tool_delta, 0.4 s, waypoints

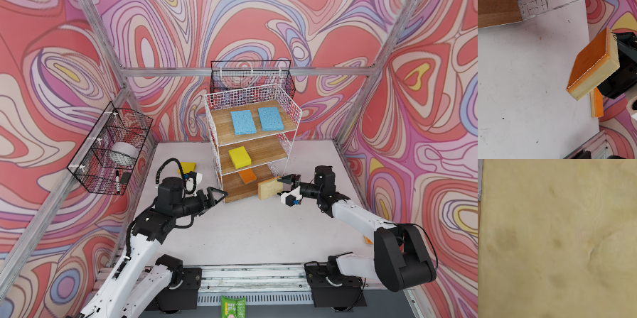R 155 694 431, -90 27 33, -6 -85 53, 56. L -74 625 336, 78 43 46, 52 -85 -8, 90. Camera 884, 0 77 64, 100 0 0

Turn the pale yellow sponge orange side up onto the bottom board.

R559527537481522478459 L487507487482486480501
